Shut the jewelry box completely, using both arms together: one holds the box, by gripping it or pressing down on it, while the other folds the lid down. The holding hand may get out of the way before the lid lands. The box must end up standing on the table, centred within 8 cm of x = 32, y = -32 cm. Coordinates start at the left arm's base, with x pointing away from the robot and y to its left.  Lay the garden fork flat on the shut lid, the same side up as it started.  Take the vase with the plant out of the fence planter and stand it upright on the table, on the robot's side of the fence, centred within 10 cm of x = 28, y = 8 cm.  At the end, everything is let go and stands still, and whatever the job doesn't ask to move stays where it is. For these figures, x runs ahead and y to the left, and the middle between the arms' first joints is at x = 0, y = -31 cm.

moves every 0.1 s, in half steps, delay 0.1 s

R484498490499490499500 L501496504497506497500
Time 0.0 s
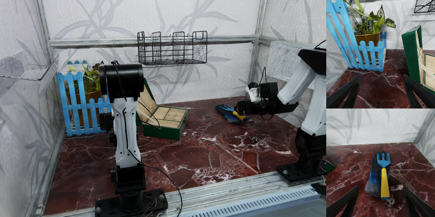C525 R603613501476543587597505524091 L451600457463516592593504537091

R469496480500480497500 L506492508496510493500
R451494467499468496491 L510486516494518489500
R438490458499460496491 L511476523494524486500
R426490452497452494490 L516474527490530482494
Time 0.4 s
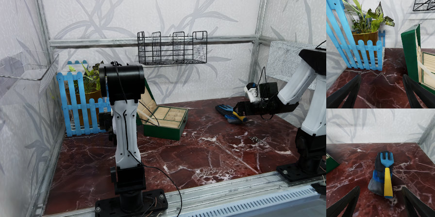C525 R599612499470544585595504531085 L452599457467519593594503533091

R425494448497450494494 L521482527486534477494
R422498445496448493492 L527486527483538475494
R421498443496446493494 L531488525482540473500
R421494443496446493491 L534488525480544472495
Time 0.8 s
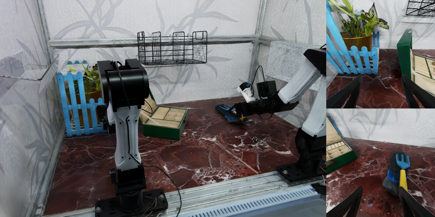C525 R590611493455545577587502550075 L452595461479523595597497522085

R421488446497446494494 L537484525479546470500
R421482449499446496492 L538480524480546469495
R419478450499446496494 L540484523479546467500
R422480448499446496491 L540492520476548467495
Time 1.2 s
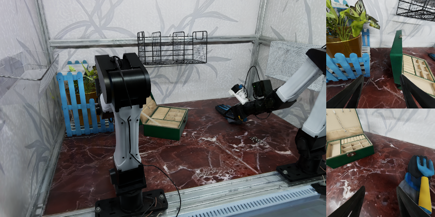C525 R577611484436549560569501572063 L454589467502532595599485502078

R424480446499446496494 L540494517476548467500
R428484448499448496492 L537492514477544469500
R438488452497454494494 L537492509482540473500
R448494459496460496500 L533492504483536477500
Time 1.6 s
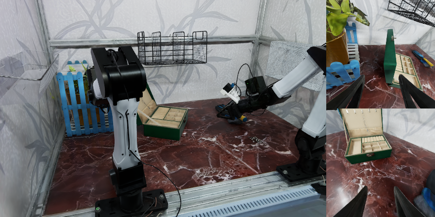C525 R565608478425550543549499587052 L457587472525538589595471486075

R466502469494472497500 L525496497489526483500
R475504472494476497494 L520498494493518490500
R475502475494480497494 L516498490497512494500
R472496477496480499500 L510496493497510497500
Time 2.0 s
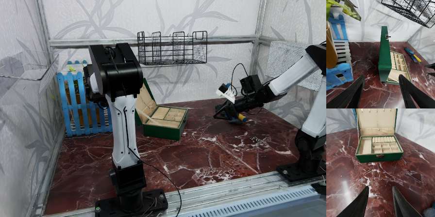C525 R560608474421552532537499593047 L459587473537541584590463478075

R473494482496480499500 L507494496500508497500
R477496483496482499500 L504492499501506499500
R479498482496484499500 L503492500
R479498479496484499500 L501494501
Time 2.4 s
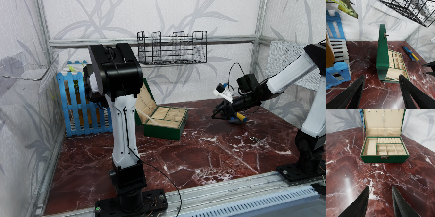C525 R557608472419553526530499595045 L460587472539541582589461476075

R482498482496484499500
R486496489497488500500
R489498492496492501500
R492498492496494501500
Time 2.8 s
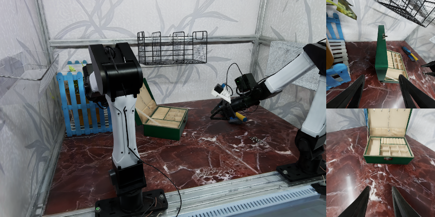C525 R555607471419553522526499597045 L461586472541540582589462475075

R492498492496494501500
R493498493496494501500
R493498493496494501500
R494498494
R496496496
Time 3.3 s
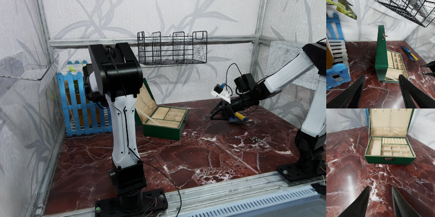C525 R555608470418553520524500597045 L461586472541540582589462475075

hold
hold
hold
hold
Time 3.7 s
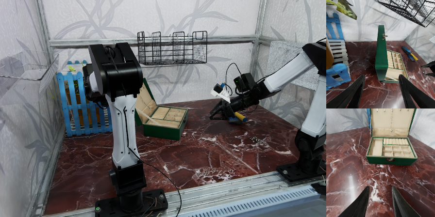C525 R554607469418553519523501597045 L461586472541540582589462475075

hold
L508510517500500500490
L514516531500500500490
L517518540500500500494
L514506531
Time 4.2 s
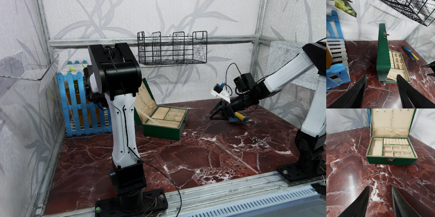C525 R554607469418553519523501597045 L461589474541541581589461475066

L510498530504498501491
L506494528506496503492
L507496530504496501495
L508500525
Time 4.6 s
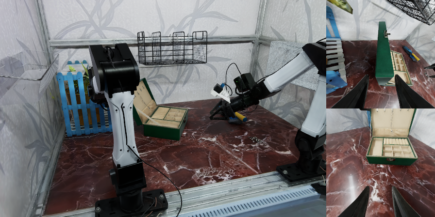C525 R554607469418553519523501597045 L463591478542541581588461475058

L507498524
L507498524
L507498521
L506496520504498501483
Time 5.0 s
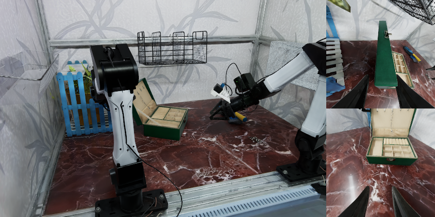C525 R554607469418553519523501597045 L464592480541542581588461475057

L506494517504498501483
L503492514504498501460
L503492511503498503460
L501492510501498501473
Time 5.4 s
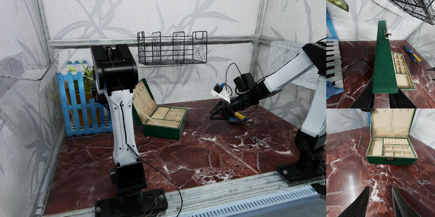C525 R554607469418553519523501597045 L465592481542541581588461475026

L501494510501498501476
L500494508501498501476
L500494508501496501476
L500494508
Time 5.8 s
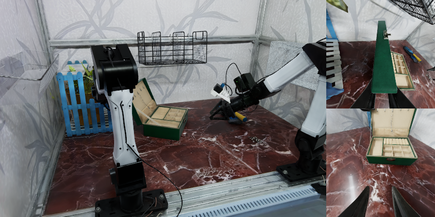C525 R554607469418553519523501597045 L465592482542541581588461474025

L500494506
L500494506
L499494504
L497496503
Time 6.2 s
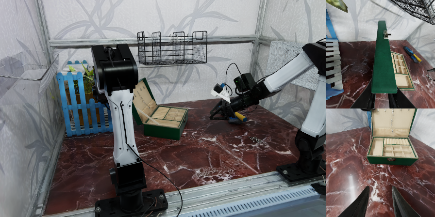C525 R554607469418553519523501597045 L466592482541542581589461475025

L497496503
L497496503
L499496501
L499496501
L497496503
L504496493
L513496484
L533496462
L552496439503498500490
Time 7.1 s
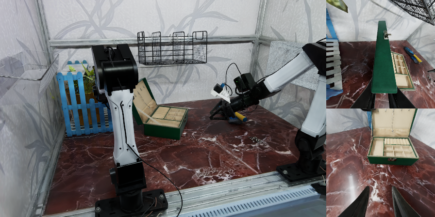C525 R554607469418553519523501597045 L466592482540541582589462476025

L547498442
L561502434
L575502428497508494490
L579502424496510493490
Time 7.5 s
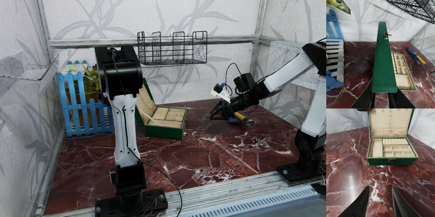C525 R554607469418553519523501597045 L469591477531541586592466482024

L591504415496514490490
L595506414494516489490
L586504419496516490490
L592506417496518490490
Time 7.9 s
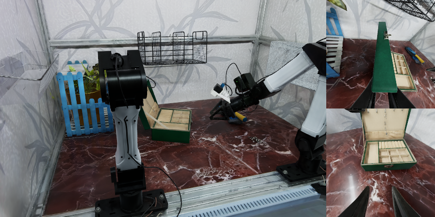C525 R554607469418553519523501597045 L477591467528541587593467486024

L591506415496516490490
L574504432497516492490
L562506443497516492490
L551508455497516492490
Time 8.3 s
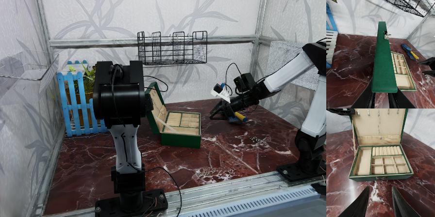C525 R554607470418553519523501597045 L486591459528541587593466485025

R489522503 L541506462499514493490
R479538504 L538506467497516494490
R479540504 L534504472497518494490
R487542501 L534504475497518494490
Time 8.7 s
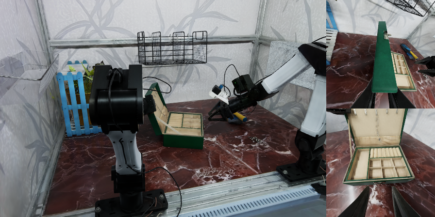C525 R553609470417553519522500597045 L488591457527541587593466487024

R496536501 L534504475497518494490
R500540497 L534504475497518494490
R503538492 L531506477497518494490
R503534489 L528506480497518494490
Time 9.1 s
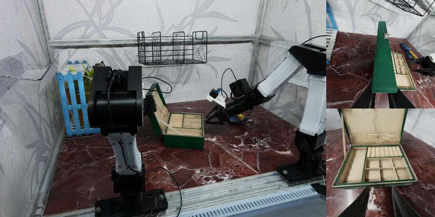C525 R551614472417553519522499597045 L488591455528541587593465487024

R504530490 L525504486499516496490
R506534489 L524504490499516496490
R507538487494502497500 L520504492499514496490
R507538487494502497500 L517502494500510497490
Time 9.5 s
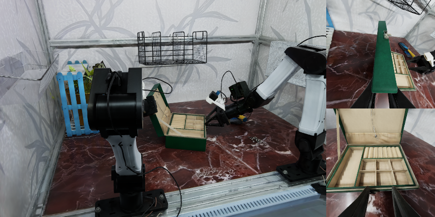C525 R550616472417552520522498597045 L490591454531541585592464484024

R507536487494502497500 L510502496500506497490
R508536486493502496500 L508502497500506497490
R508536483490502493500 L508502497500506497490
R511536483489502492500 L508500497
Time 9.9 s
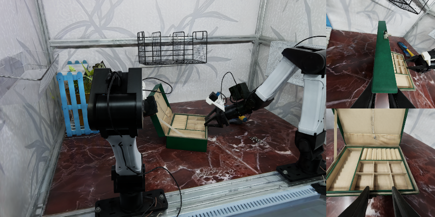C525 R550617473416550521522496597045 L490591454532541585592463483024

R511536480487502493500 L508500497
R513536482487502493500 L507502499
R513536482487502493500 L507500499
R513536482489500492500 L507500499
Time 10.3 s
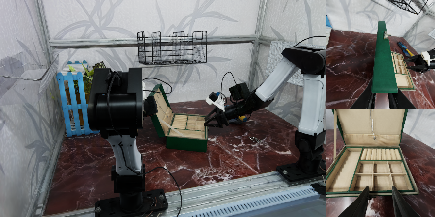C525 R550617473416549522523496597045 L491592454533541585591463483024

R513536482489500492500 L507500499
R513534482489500492500 L507500499
R513534482489500492500 L507500499
R513536482487500490500 L507500499
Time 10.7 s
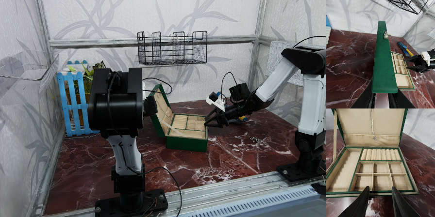C525 R550617473416549522523496597045 L490592454533541585591463483024

R513536482487500490500 L507500499
R513536482487500490500 L520490500504508513519
R513536482487500490500 L533480501511510525519
R513536482487500490500 L549476499516512538519
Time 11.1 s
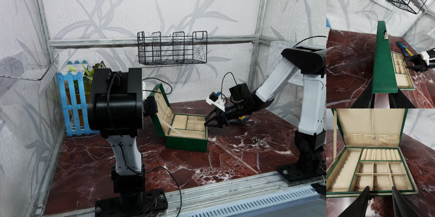C525 R550617473415549522523496597045 L494591453538540584590463477034

R513536482487500490500 L525480506517494548500
R513536482487500490500 L504488513520478554500
R513536482487500490500 L494490520523470557500
R513536482487500490500 L497492520524470555500
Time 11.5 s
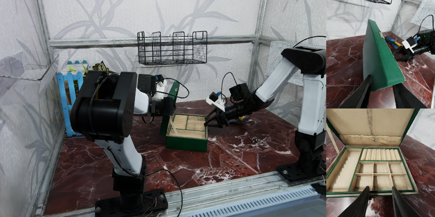C525 R550617473415549522523496597045 L509589449547539579588480457046

R513536482487500490500 L497492520527470555500
R513536482487500490500 L499494521528470554500
R513536482487500490500 L500494523530472552500
R513536482487500490500 L501496524532472552500
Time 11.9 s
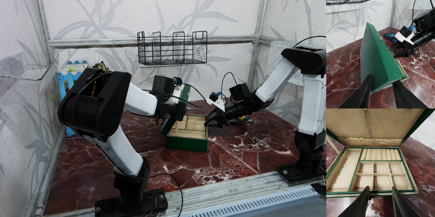C525 R549617473415549522523496597045 L517590446542541581588502453046

R513536482487500490500 L503496525535472550500
R513536482487500490500 L503500525537474548500
R513536482487500490500 L501498527540474545500
R513536482487500490500 L501500527540476542500
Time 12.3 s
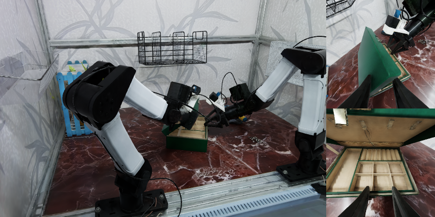C525 R549617473415549522523496597045 L526595444537543582581528449047

R513536482487500490500 L501500530541476541500
R528510477487500490500 L499498530541476538500
R542484475487500490500 L494494531541476535500
R545478475489500492500 L486480534537474523500
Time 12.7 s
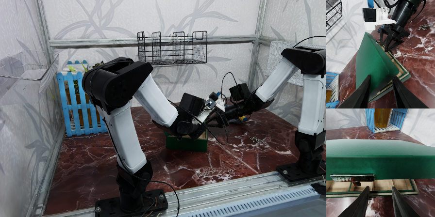C525 R550617472416550522523497597045 L534604442533541585566554448047

R559468472492498494500 L477478534537472523500
R564452476 L467484533537468525500
R564446476 L459494533534466528500
R558442476503492506500 L452508528535464535500
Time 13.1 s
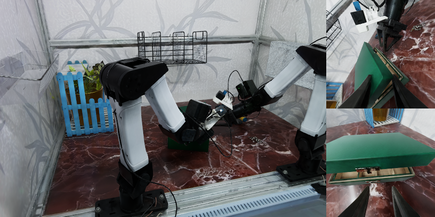C525 R560614469420556521526501596045 L542606442538535586556565449046

R551446472501490504500 L446514525535464541500
R533462473500490506500 L442514518537462542500
R514470477500490506500 L436510513535462541500
R500476483503490506500 L429500508533458533500
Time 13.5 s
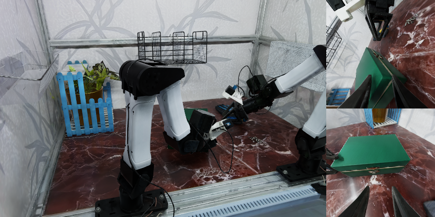C525 R568609468420556521526501596045 L545611439539531587542578453046

R497476492504492507500 L425496507527456527500
R496472496506494508500 L421496500521454518500
R496470499506494508500 L418498494516454516500
R497472500507496507500 L411492490513452513500
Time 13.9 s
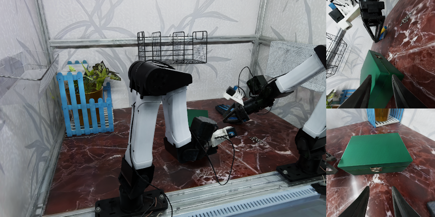C525 R568609466419556518524503597045 L545612434539526588535585460046

R497478503506498506500 L408482490511452511500
R497486503 L401456503511450508500
R499492504 L398450514511450508500
R500496506 L398464523508450511500
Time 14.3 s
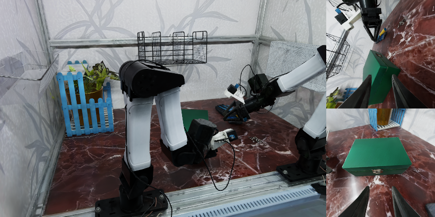C525 R568607465418554518523502597045 L544609429540525588534586461046

R500496506 L400486527504450516500
R499496504 L400500530501452521500
R499496504 L402500530501452518500
R499496504 L407496531503454517500
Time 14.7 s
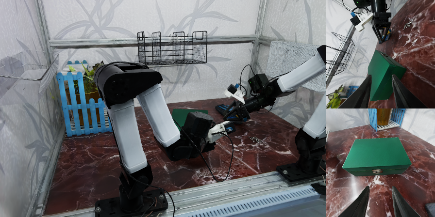C525 R568607465418554518523502597045 L541602428539522589537585463046

R499496504 L411498530503456517500
R499496504 L414500530503456517500
L414500530503456517500
L417498530503456517500
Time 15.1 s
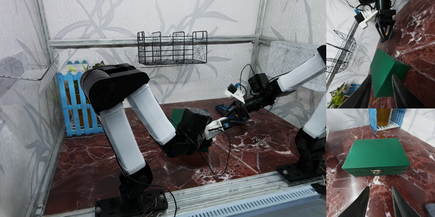C525 R568606466417553519523501597045 L538599428538522590538585464046

L419502530503456517500
L424504528504458516500
L426506528504458516500
L429504528506458514500
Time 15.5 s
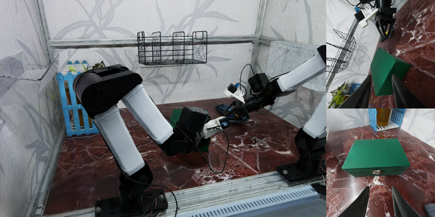C525 R568606466417553519523501597045 L536598429537523590537585463046

L426502528506456514500
L428502530506456514500
L432500525507458513500
L439492524508462508500
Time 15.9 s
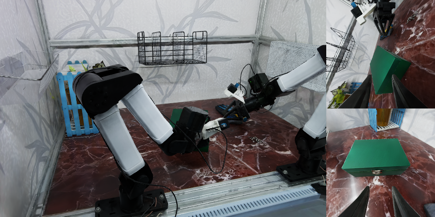C525 R568606466417553519523501597045 L534600429534525590535586462046

L449488520510466507500
L455488517510470504500
L463488514508474503500
L469488511507478501500
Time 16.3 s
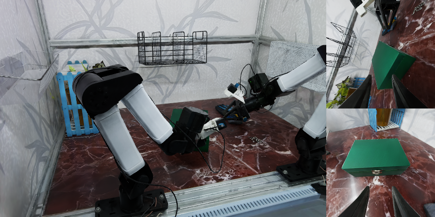C525 R568606466417553519523501597045 L531600431528525593535587466046

L476490510507484501500
L483492506504488501500
L490494504503492500500
L494494503
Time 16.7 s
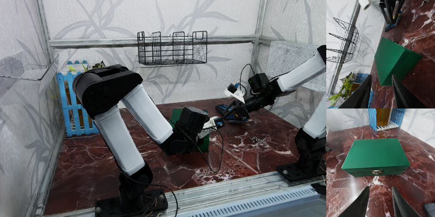C525 R568606466418553519523501597045 L528599432520523595536588471046

L499496501
hold
L504498501
L504498501
